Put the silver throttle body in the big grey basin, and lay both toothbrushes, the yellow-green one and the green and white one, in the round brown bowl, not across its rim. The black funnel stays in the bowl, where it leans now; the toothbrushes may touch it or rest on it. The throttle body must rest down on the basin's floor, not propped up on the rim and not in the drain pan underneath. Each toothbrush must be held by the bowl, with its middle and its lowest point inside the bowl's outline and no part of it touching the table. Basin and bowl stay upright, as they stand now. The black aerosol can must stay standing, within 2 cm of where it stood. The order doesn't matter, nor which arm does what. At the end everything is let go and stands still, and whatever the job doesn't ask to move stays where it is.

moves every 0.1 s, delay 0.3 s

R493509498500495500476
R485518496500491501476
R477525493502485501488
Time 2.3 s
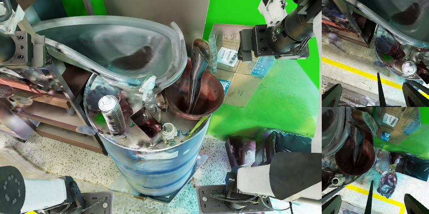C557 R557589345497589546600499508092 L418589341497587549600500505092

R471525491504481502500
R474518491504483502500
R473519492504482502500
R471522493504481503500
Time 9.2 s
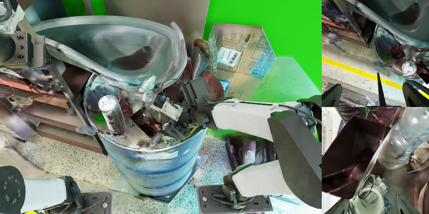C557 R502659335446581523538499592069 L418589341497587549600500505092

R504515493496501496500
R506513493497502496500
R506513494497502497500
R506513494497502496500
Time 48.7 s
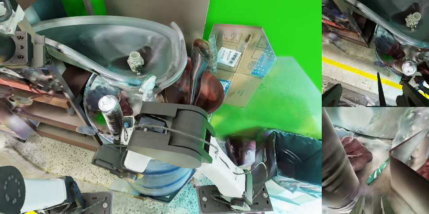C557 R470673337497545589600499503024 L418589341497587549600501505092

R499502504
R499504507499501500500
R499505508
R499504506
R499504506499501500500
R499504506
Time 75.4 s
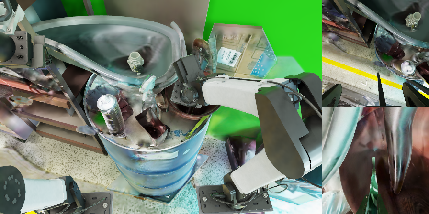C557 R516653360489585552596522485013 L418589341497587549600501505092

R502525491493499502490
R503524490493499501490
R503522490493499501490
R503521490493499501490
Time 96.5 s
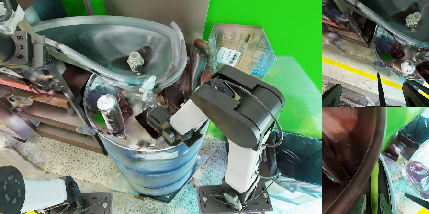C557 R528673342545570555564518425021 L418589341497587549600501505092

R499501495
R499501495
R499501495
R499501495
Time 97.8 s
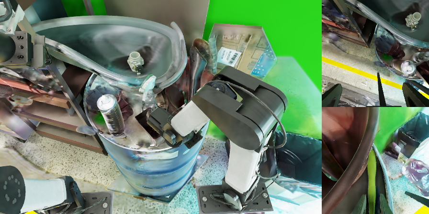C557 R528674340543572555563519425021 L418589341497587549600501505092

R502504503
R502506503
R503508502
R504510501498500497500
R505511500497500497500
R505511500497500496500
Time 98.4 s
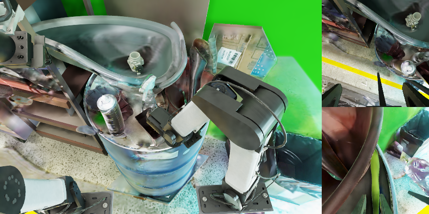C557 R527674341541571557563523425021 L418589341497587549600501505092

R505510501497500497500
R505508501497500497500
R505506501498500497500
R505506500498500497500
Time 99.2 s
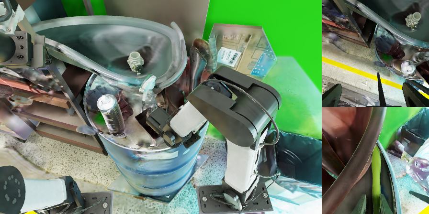C557 R526676342541572557563523426021 L418589341497587549600501505092

R503502500
R503502499
R502502499
R502502498
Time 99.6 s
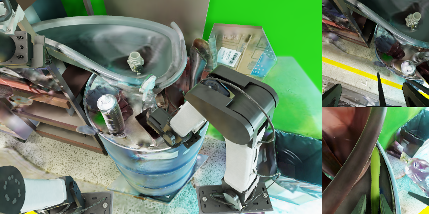C557 R527677342542571556563521426021 L418589341497587549600501505092

R502502499
R501502499
R501503500499501499495
R499503502499501500495
R498504502
R497504501
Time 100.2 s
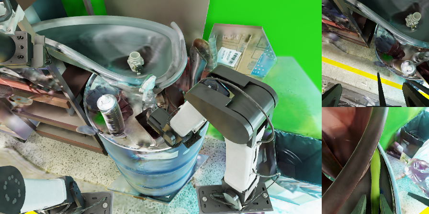C557 R527677342542571556564521426020 L418589341497587549600501505092

R496504501
R496504500498500502500
R496504499498500502500
R496504499498500503500
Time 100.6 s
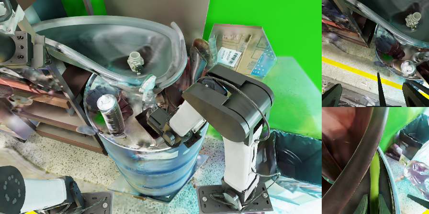C557 R528677343544569557564520426017 L418589341497587549600501505092

R495504500498500503500
R496504499498500503500
R496504499498500503500
R496504499498500503500
R496504499498500503500
R496504499498500503495
R496504499498500503495
R495504499498500503500
R495503499498500503500
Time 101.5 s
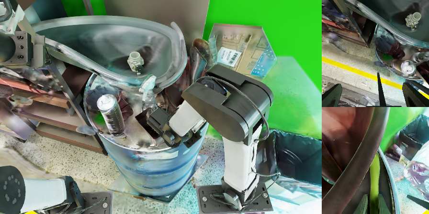C557 R528677343545569557564519426015 L418589341497587549600501505092

R495503499498500503500
R495503499498500504500
R494503500498500504488
R495503500498500504488
R495503500498500504489
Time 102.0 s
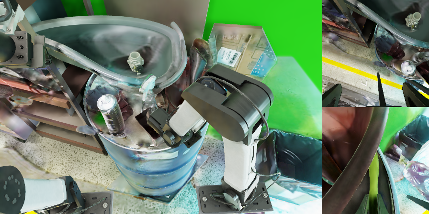C557 R528677343545569557564519425013 L418589341497587549600501505092

R495503500499500503489
R495503499498500503489
R496503499498500503490
R495503500499500503490
R495503500499500503490
R495503499498500503490
R495503499498500503490
R495503500499500503490
R495503500499500503490
R495503500499500503490
R497500499499500501490
R499497499500500500490
R498495500
R497493499
R497492497
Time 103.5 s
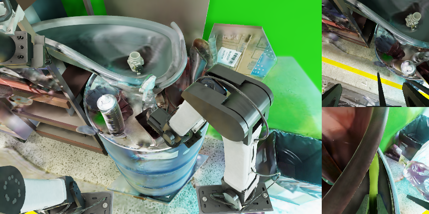C557 R528677343545569556564519425012 L418589341497587549600501505092

R496491497
R497491498502500502490
R498491499503501502490
R498491500504501501490
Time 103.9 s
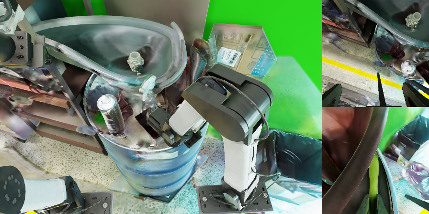C557 R528677342546570555564517425012 L418589341497587549600501505092

R498491500504501501490
R498491500504501501490
R498491500504501501490
R499492502504501501490
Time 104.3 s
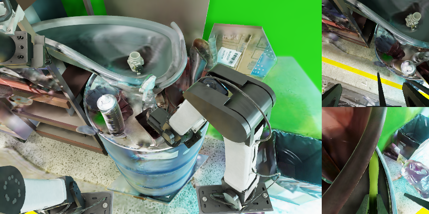C557 R528677342545571554564517425012 L418589341497587549600501505092

R500493503504500500490
R500494503503500499490
R501495502503499499490
R501497501
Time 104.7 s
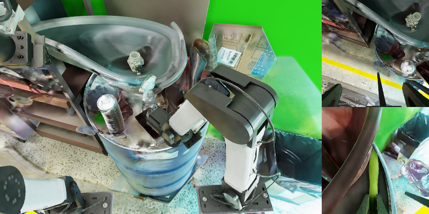C557 R528676341544571554563518424012 L418589341497587549600501505092

R500498501
hold
hold
hold
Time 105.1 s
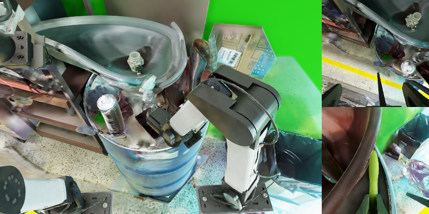C557 R528675341545570555562520424012 L418589341497587549600501505092

hold
hold
hold
R500499498
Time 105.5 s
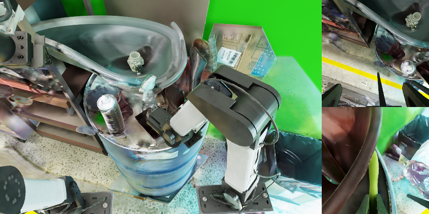C557 R528674342545569556563520425012 L418589341497587549600501505092

R500497496
R499495495
R499493494
R500493493
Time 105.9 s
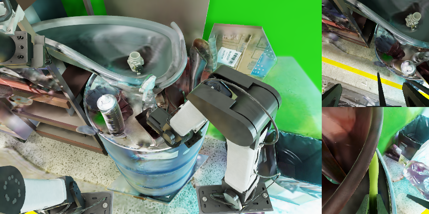C557 R528674342545569556563520425012 L418589341497587549600501505092

R500493493
R500495495
R501495495
R503494494
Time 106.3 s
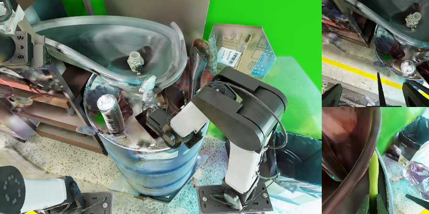C557 R528672340545569557564519426012 L418589341497587549600501505092

R503494494
R502493495
R503493494
R504493494
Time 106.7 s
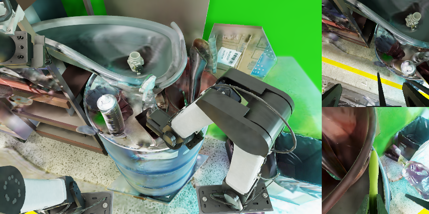C557 R528671339544569557564519426012 L418589341497587549600501505092

R503495496
R503496496
R504495495
R505494494
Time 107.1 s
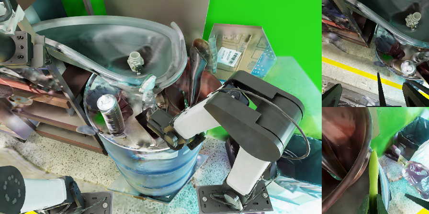C557 R529668337544569557564520426012 L418589341497587549600501505092

R504494495
R504494495
R505494495
R505494495
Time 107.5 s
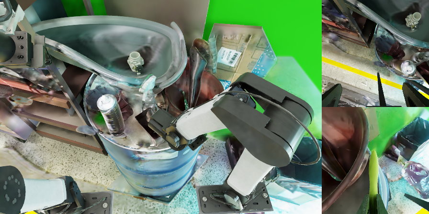C557 R530667336544569557564520426012 L418589341497587549600501505092

R505494495
R504496496
R503498497
R502499498
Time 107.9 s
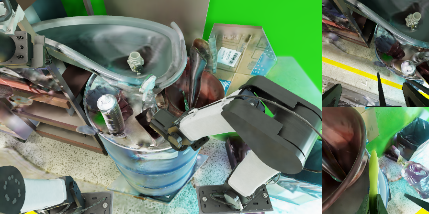C557 R531665335544569557564520426012 L418589341497587549600501505092

R502500498
R502500498
R502500498
hold
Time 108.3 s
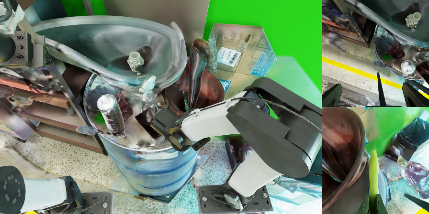C557 R532664335544569557564521426012 L418589341497587549600501505092

hold
hold
hold
R500497499
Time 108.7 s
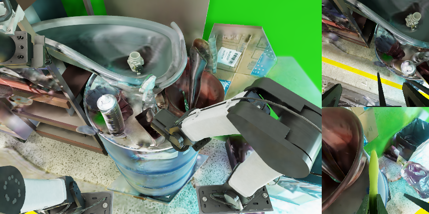C557 R532664335544569557564520425012 L418589341497587549600501505092

R501493498
R501488496501500502490
R501485495502500502490
R504481494502500503490
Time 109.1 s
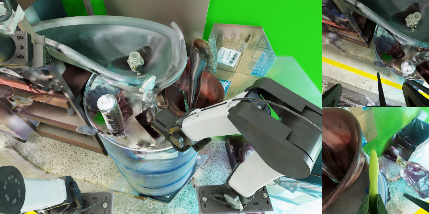C557 R533663334545569556563519425012 L418589341497587549600501505092

R508480493502501503490
R512476496502502503490
R516474498501503503490
R517472506500503503490
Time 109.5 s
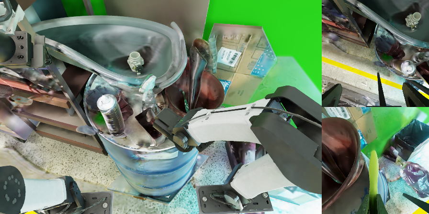C557 R535657332544569557563521425012 L418589341497587549600501505092

R516470515498502503490
R508471526497497504490
R501473534495493504490
R495479539494489504490
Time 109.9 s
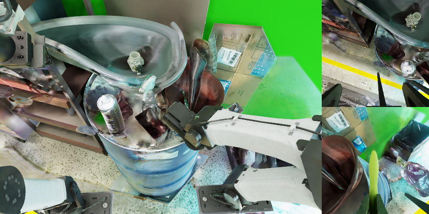C557 R541649331545569556558525423012 L418589341497587549600501505092

R491482543494487505490
R490488544494486505490
R489492545494485505490
R487499543494484506490
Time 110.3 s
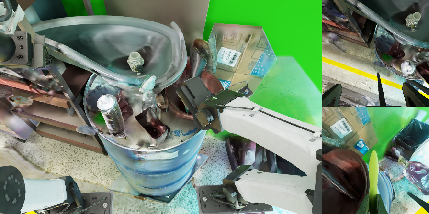C557 R544641340541572556557527423012 L418589341497587549600501505092

R485504541495484506490
R483513534495485506490
R482519529496486506490
R484522522498489505490
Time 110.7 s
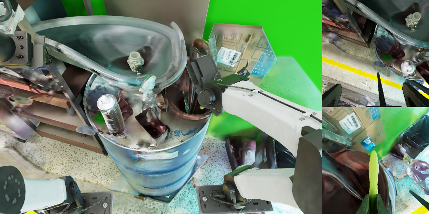C557 R543640353532576557563528427012 L418589341497587549600501505092

R487523515499492504490
R491526507498495502490
R494528502497497501490
R495521502497497501490
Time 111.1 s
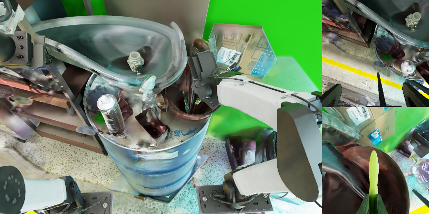C557 R539645361523578559568531434012 L418589341497587549600501505092

R496517502498498501490
R495515504499498502490
R496515503499498501490
R496516502498498501490
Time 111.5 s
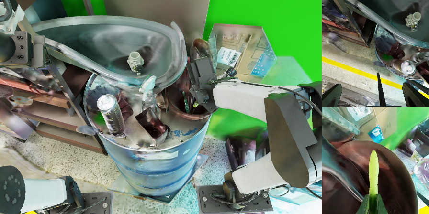C557 R538651362522578559569531434012 L418589341497587549600501505092

R495515502498498501490
R495513502498498501490
R495513502498498501490
R495512502
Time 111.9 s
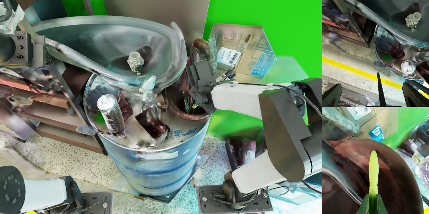C557 R538653362521577559569531434012 L418589341497587549600501505092

R495511501
R495509501
R496508501
R496508501
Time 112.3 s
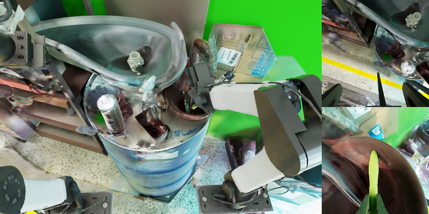C557 R538655363521578559569531434012 L418589341497587549600501505092

R496508501
R496508501
R496507500
R497505499
R499503499
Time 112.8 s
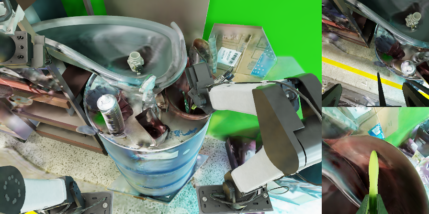C557 R537656363521578560569531435012 L418589341497587549600501505092

hold
hold
hold
hold
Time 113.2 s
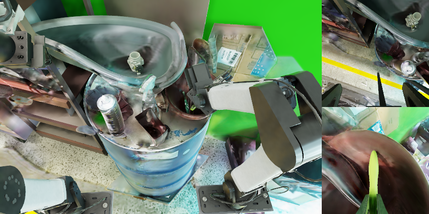C557 R537658363520579558569531435012 L418589341497587549600501505092

R499501500
R498503500
R498503500501500500514
R499502500501500500512
R499501500500500500509
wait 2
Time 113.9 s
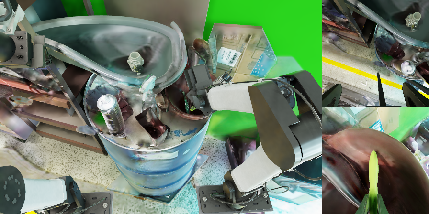C557 R536658363520579559569531435018 L418589341497587549600501505092

hold
hold
hold
hold
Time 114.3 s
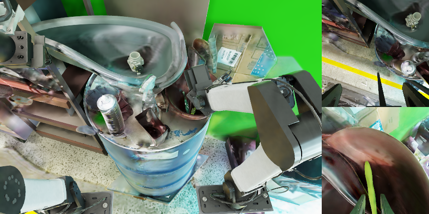C557 R536659362520579558570531435023 L418589341497587549600501505092

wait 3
R500498501
hold
R500498501
R500498501
hold
R500498501
R500498501
R500498501
R500498501
R500498501
R500498501
R500498501
R500498501
R500498501
R500498501
hold
R500493502502500500500
R500488503
R500479504503500501500
R500472505504500501500
R501465504504500501500
R502461504503500501500
R512457499503499501500
R522456495502497501500
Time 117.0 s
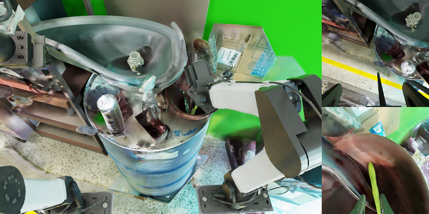C557 R536653363519578559570531435023 L418589341497587549600501505092

R534460488501490500538
R538465486500483500538
R533474485498477499517
R524484486497474499500
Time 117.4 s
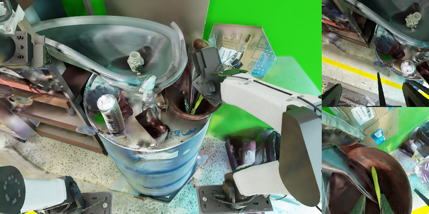C557 R541640361519578560569533435033 L418589341497587549600501505092

R513490490498474499500
R507491492499475500500
R504491494500477500500
R503491495501480501500
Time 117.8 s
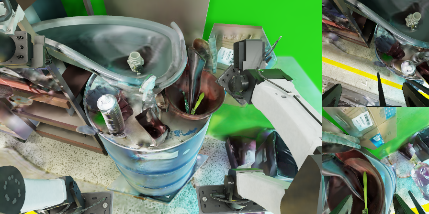C557 R555631355512579561576532444060 L418589341497587549600501505092

R502491497502483501500
R500492498502486501500
R500492499503488501500
R500493498503489501500
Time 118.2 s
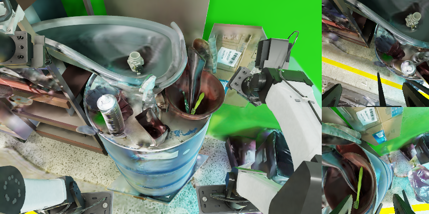C557 R560629352502580560584531456060 L418589341497587549600501505092

R502493497503490501500
R502493498503490501500
R501493499503491501500
R499494500502493501500
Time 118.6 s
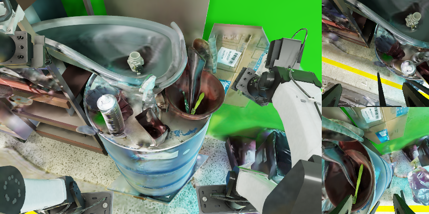C557 R561628351497580560587532463060 L418589341497587549600501505092

R497495501502494501500
R497496502502496501500
R498497502502497501500
R499498501502497502500
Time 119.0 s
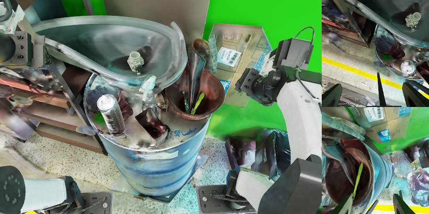C557 R562627350494580560589532467060 L418589341497587549600501505092

R499497501502497502500
R499498501501497501500
R498498502
hold
